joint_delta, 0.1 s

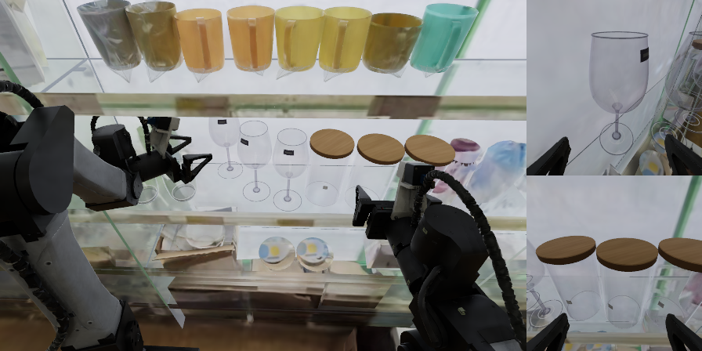R joints 11 23 5 10 10 2, 267 -210 132, 99 1 -13, 1 -100 -1, 93. L joints 14 102 40 47 60 12, 421 185 107, 68 -72 -13, -72 -69 2, 90. Camera -88 0 513, 72 4 -69, 4 -100 -1

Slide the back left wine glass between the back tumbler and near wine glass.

R500500500500500500501 L491519511552510468501
